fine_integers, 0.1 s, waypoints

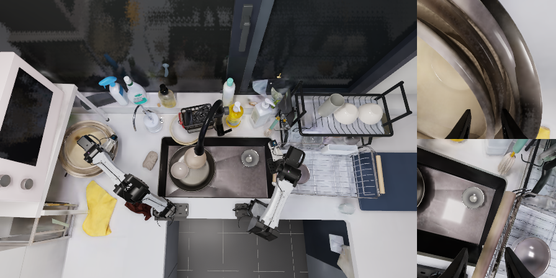R 238 -307 427, 42 2 -91, 29 -95 12, 44. L 277 579 335, 16 28 -95, -47 -82 -32, 37. Camera 3 7 1533, 29 1 -96, 1 -100 -1
23750,-30691,42659,29778,4895,6644,4378,27710,57926,33513,-27308,7193,-1183,3658

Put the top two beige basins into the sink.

27777,-23108,37003,27837,8695,7256,4466,28279,59147,31543,-26665,7196,-1326,3030
